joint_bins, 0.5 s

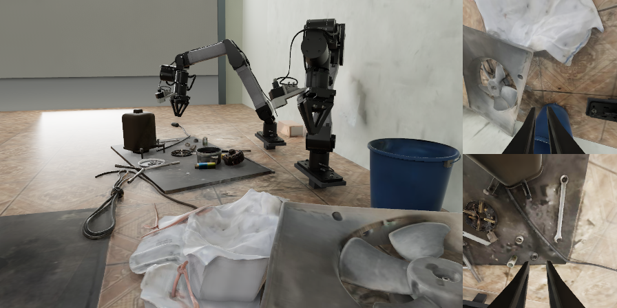R joints -25 119 105 -68 -6 -43, 399 -412 143, 16 5 -99, 32 -95 0, 28. L joints 57 70 70 -70 -1 64, 133 472 236, 16 31 -94, -9 -94 -32, 19. Camera 506 1255 410, -20 -94 -27, -98 21 0

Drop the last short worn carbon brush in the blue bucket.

128 128 128 128 128 128 80 68 131 123 130 127 102 51
